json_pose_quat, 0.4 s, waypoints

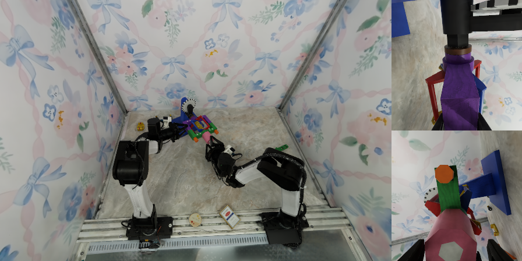R 362 10 143, 96 26 -5, -12 26 -96, 63. L 449 140 162, 48 -86 -17, 8 -16 98, 28. Camera -123 113 859, 62 -3 -78, -5 -100 1
{"right": {"position": [0.362, 0.010, 0.143], "rotation": [0.602, -0.505, 0.519, -0.337], "gripper": 0.063}, "left": {"position": [0.449, 0.140, 0.162], "rotation": [0.622, 0.742, 0.189, 0.164], "gripper": 0.028}}

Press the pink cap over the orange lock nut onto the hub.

{"right": {"position": [0.354, -0.022, 0.154], "rotation": [0.534, -0.570, 0.483, -0.396], "gripper": 0.064}, "left": {"gripper": 0.022}}
